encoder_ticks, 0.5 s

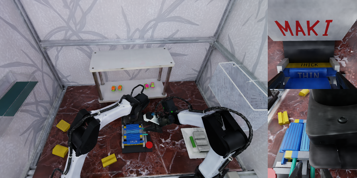R joints 18 98 49 -12 -54 -58, 279 -65 96, 0 86 -51, 100 1 1, 27. L joints -45 121 100 -59 -10 -46, 326 4 87, 23 -1 -97, 0 -100 1, 85. Camera -116 22 828, 70 -4 -72, -6 -100 0
2258,3160,2602,1913,1433,1387,27,1532,3424,3182,1380,1935,1520,85

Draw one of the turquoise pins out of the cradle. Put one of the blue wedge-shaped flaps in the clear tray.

2266,3184,2595,1944,1459,1406,26,1527,3408,3142,1397,1937,1511,86
